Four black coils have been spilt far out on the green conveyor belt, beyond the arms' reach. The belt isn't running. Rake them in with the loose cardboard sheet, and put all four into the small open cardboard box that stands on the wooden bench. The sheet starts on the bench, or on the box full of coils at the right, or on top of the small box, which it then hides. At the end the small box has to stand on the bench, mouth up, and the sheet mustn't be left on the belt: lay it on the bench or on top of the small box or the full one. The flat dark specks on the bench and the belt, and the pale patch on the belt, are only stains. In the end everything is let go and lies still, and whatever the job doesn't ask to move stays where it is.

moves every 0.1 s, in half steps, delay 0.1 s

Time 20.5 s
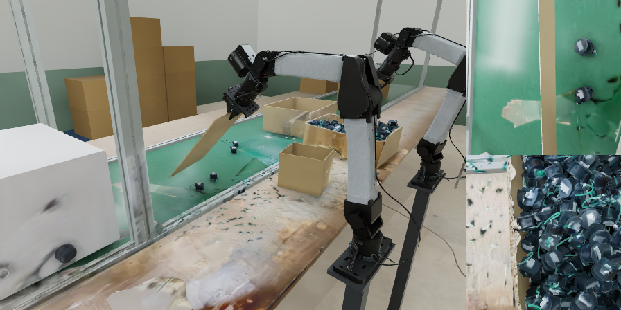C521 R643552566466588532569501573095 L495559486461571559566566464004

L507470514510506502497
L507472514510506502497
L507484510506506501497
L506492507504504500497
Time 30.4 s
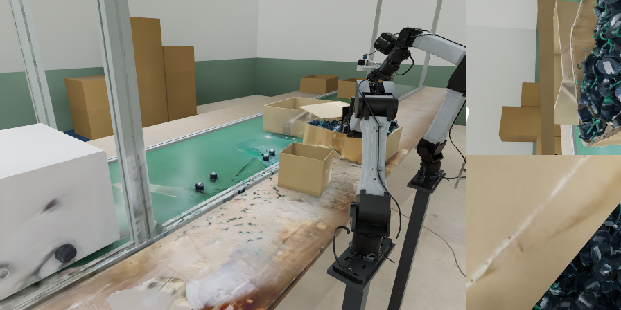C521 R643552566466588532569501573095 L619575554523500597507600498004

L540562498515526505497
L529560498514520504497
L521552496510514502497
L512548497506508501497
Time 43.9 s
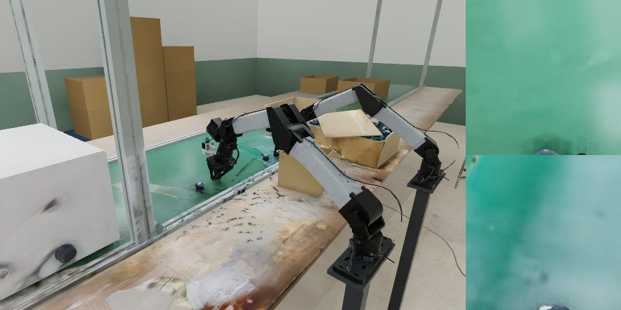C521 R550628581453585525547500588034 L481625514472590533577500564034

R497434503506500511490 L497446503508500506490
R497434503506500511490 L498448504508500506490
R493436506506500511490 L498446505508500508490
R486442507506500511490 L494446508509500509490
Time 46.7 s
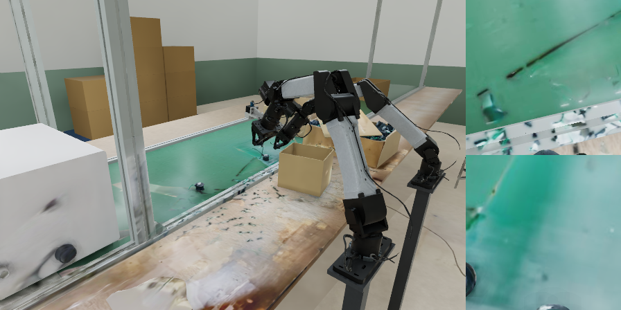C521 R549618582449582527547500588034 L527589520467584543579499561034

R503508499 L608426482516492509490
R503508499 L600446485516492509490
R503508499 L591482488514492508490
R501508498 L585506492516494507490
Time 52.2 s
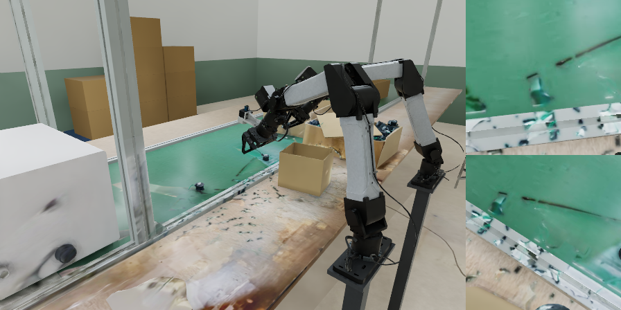C521 R549580525434575508511499599034 L508596501460581543570497571075

R509542390504476502490 L366548476489504495500
R500546417503482508490 L373548476491502496500
R492540435503486512490 L381548478493502495500
R489556465504492515490 L403546483497504497500
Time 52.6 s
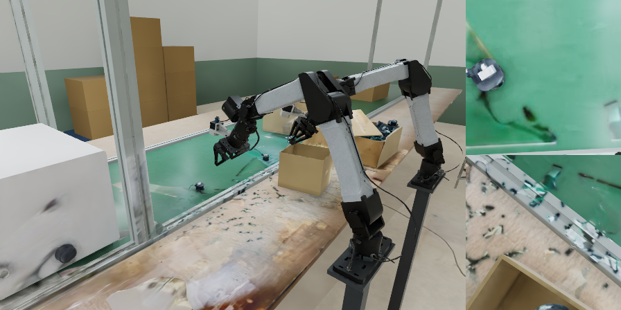C521 R552591508436577500499499600034 L484603494459584535565500576075

R489570486503496512490 L418544488499504497500
R491584496502498510490 L442540498499506497500
R491590500504498506490 L457536507501506498500
R491594500503498503490 L478524514501508498500
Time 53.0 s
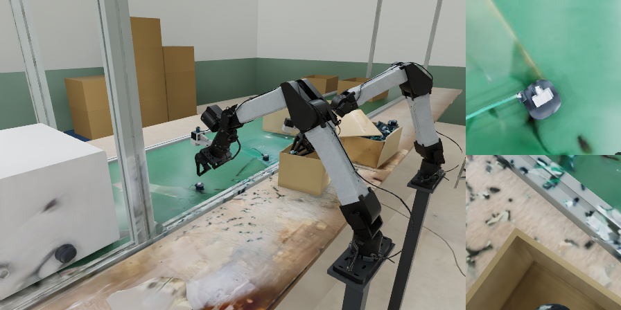C521 R553603506434576499498499600034 L473610489459585532563501578075

R496600500503500497490 L491514516503508499500
R500588500504500495490 L495504517504508500500
R502572501504500495490 L495502517504508500500
R500548500 L495502517504508500500
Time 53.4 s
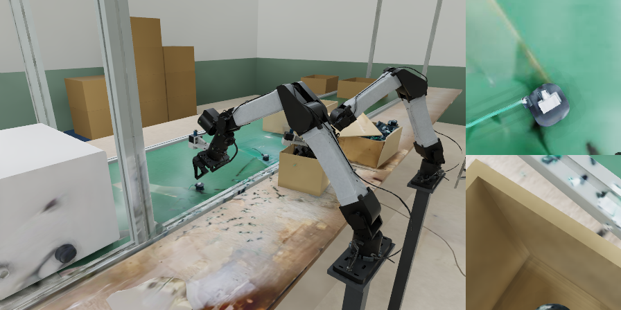C521 R553615507436577499498499600034 L472612489460586532564501577075

R501534498 L495502517504506502500
R501528498503498497515 L494504513502506501500
R503528499502498496515 L496506509
R505530498502498495511 L497504507
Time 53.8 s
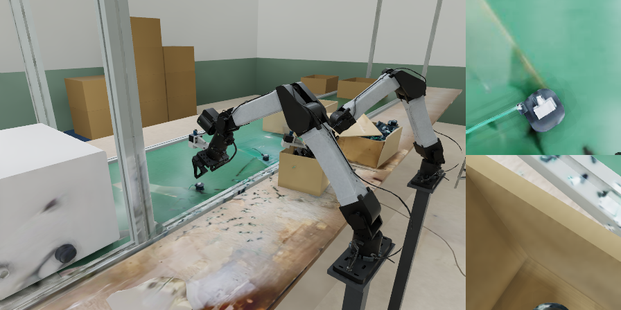C521 R552615507434576500498499600047 L472612491461586534566500575075

R508532497502498495500
R510532498503498493500 L499496502
R510528498501498492500 L497496501
R507516499
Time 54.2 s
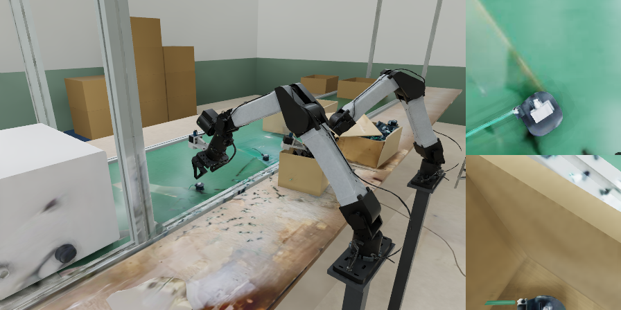C521 R553618507436577500497498600047 L472612491461586534566500575075

R505506498
R503502499
R503502499
R504502500
hold
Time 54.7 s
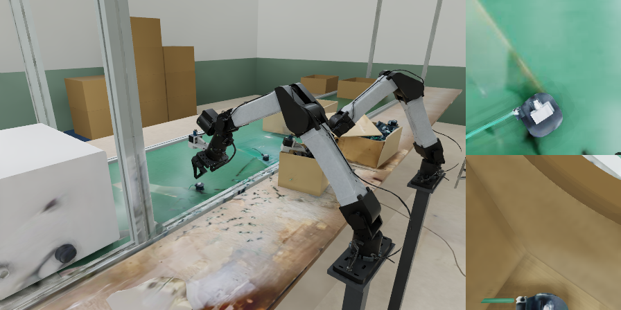C521 R553619507436577500497498600047 L472612491461586534566500575075

hold
hold
hold
hold
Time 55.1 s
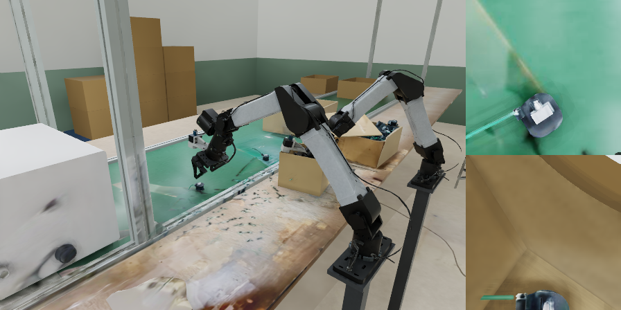C521 R554619507437578500497498600047 L472612491461586534566500575075

R498472499499500506500 L491524505499498497500
R498446499499500513500 L484548511
R498404499499500522500 L479572513496498494500
R497360501500500530500 L482590512493498490500
R500342500499500532500 L483578510493498490500
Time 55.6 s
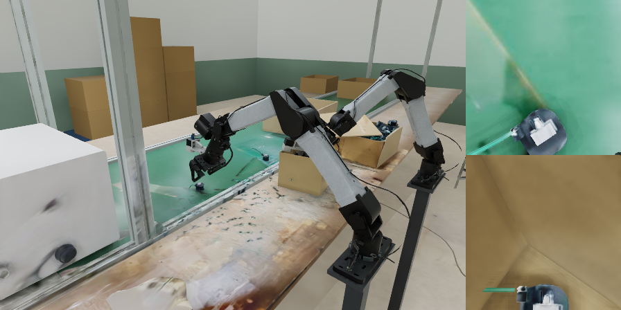C521 R555614507435576500497498600047 L469620494462587533566500575075

R504350500499500528500 L485562509494498493500
R511386509498502514529 L491540505
R512418518497504501529 L497530501
R500430548496510494515 L502520496497498497480
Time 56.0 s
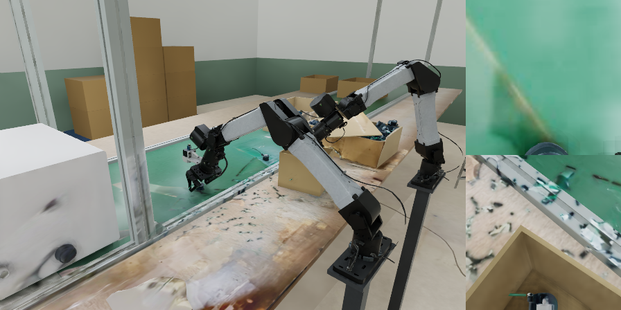C521 R555597507428569500497498600075 L466628496463587532566500575075

R491422575495514491500 L504516495497498497480
R480434614494522489500 L504512495497498497477
R479462635492526483500 L504512495497498497488
R478512648489528475500 L504510495497500497488
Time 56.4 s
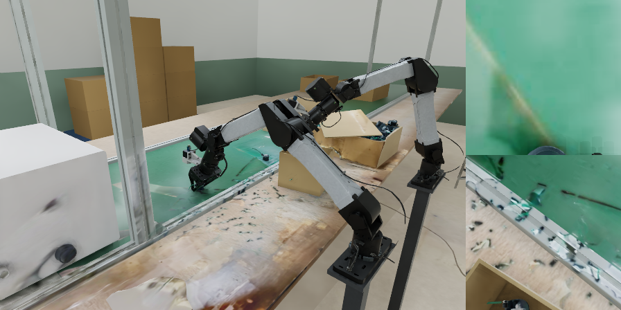C521 R550583522429570506508499600075 L466628496463587532566500575044

R482546654488530468500 L504512495498500495493
R480558653490530474500 L506512496498500495491
R479556651491530481500 L507512494497498497493
R485568627494526484500 L507512494497500497489
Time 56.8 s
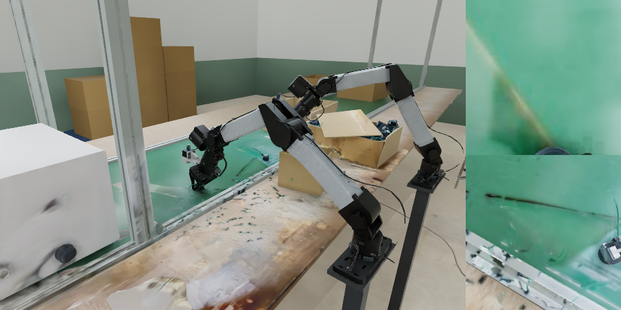C521 R545592548440579515524500597075 L465628496463587532566500575039

R487578608495524487500 L507510494497500497489
R491586579497518488500 L507510494497500497483
R492584562498516490500 L507510494497500497483
R492566542499512493500 L515488487497500497484
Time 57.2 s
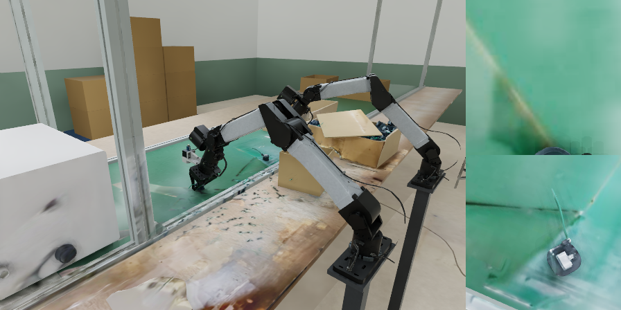C521 R543607562449584518533501594075 L465628496463587532566500575039

R489544535499510497500 L522468479
R490514528501508503500 L528450475
R493496525502508505500 L532432473
R497488523502508505500 L521432483
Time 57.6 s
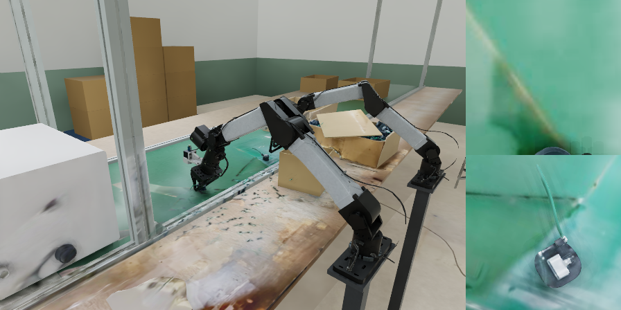C521 R543614564452586517534500594075 L469628493467590529566500575039

R495488522502508505500 L507434494505500504490
R496488520502506505500 L497436503508500508490
R496486520502506505500 L492436508509500510490
R496488518502506505500 L490434509510500511490
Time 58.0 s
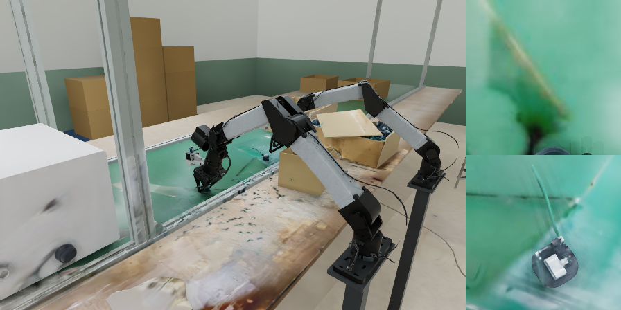C521 R543614564452586518536500593075 L471628491470592526566500575039

R494488515502504505500 L487432510512500512490
R495492507 L487436510510500511490
R495494502 L488450512509500510490
L491474509506500507490
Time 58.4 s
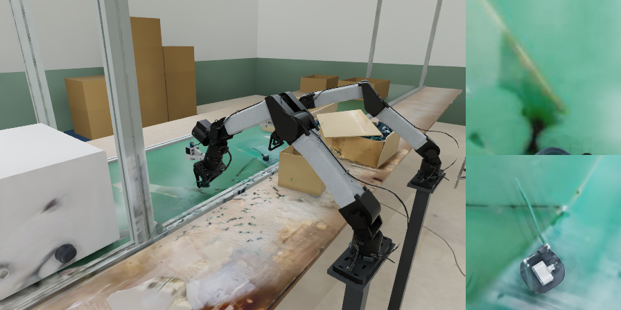C521 R542613567450584520538500593075 L470620491466589529566500575039

L495494507
L498502505
R501504498 L498504504
R501504498 L498504504
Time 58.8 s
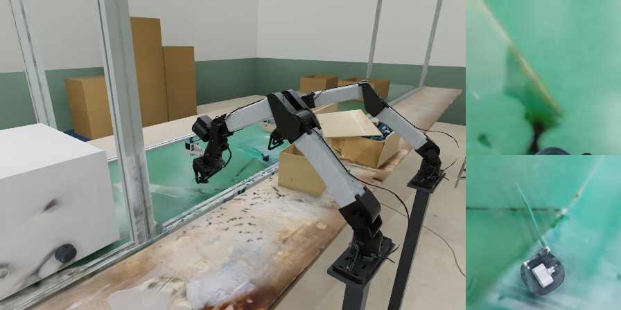C521 R542612567450584520538500593075 L470619492465589530566500575039

R501504498 L499504502
R501504498 L501506503
R501504498 L501506503
R501504498 L502506501
R501504498 L502506501
R501504498 L502506501
R501504498 L500506500
R493528501 L517494505
R482552505499500497500 L535482511
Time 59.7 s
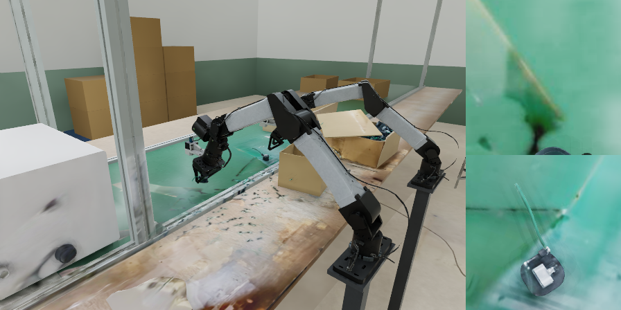C521 R542612567450584520538500593075 L469618492464588531565500576039

R476572509 L560464518497502501490
R474578510498500495500 L583442526
R476562509 L600412531499504508490
R477540507 L610394533501502512490
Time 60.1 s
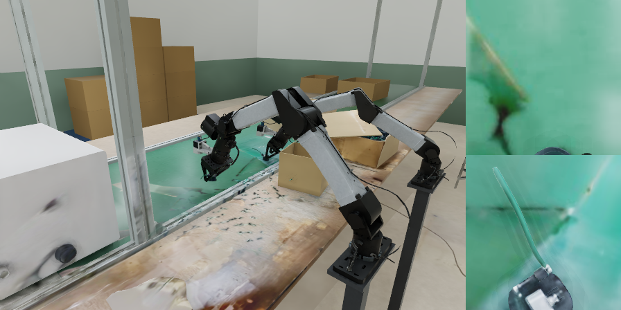C521 R538626568452586519538500593075 L481615497466589531568500573039

R485522504 L621396527501502512490
R489516504 L627404524500504511490
R497514503499500497481 L630416518500504511490
R503514499500500496481 L630420514499504513490
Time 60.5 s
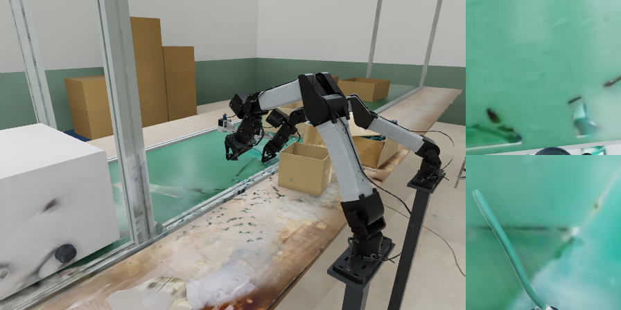C521 R535628569450584520538501593067 L502598506462585537573502569039

R508514497498500495477 L628420508501504513490
R511514496499500493487 L623412509504504515490
R510514498499500493487 L614422509509502515490
R511514496499500493493 L607432510509500515490
